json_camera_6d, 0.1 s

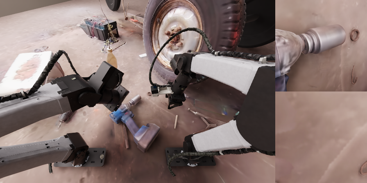R 157 51 553, -18 64 74, 1 -75 66, 67. L -66 30 502, 31 11 94, 56 -82 -8, 57. Camera 551, 2 -67 -75
{"right": {"position": [0.157, 0.051, 0.553], "rotation": [-0.984, -0.127, -0.127, 0.013, -0.755, 0.656], "gripper": 0.067}, "left": {"position": [-0.066, 0.030, 0.502], "rotation": [-0.766, -0.558, 0.319, 0.563, -0.822, -0.085], "gripper": 0.057}}

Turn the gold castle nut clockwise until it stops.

{"right": {"position": [0.183, 0.065, 0.547], "rotation": [-0.973, -0.230, 0.010, 0.178, -0.726, 0.664], "gripper": 0.068}, "left": {"position": [-0.044, -0.014, 0.506], "rotation": [-0.712, -0.545, 0.443, 0.485, -0.838, -0.250], "gripper": 0.056}}
